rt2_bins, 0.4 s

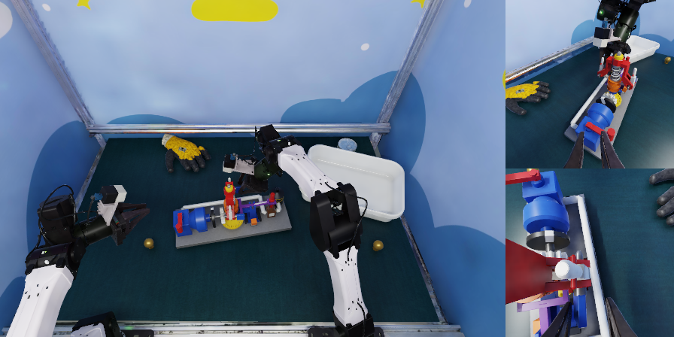R 420 -28 130, 0 63 -78, 100 -2 -1, 32. L 272 225 236, 63 -73 -28, -76 -65 -3, 16. Camera -125 -58 883, 64 -1 -77, -1 -100 0

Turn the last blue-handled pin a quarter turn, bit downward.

0 130 128 127 128 128 128 172 115 132 118 134 132 135 215
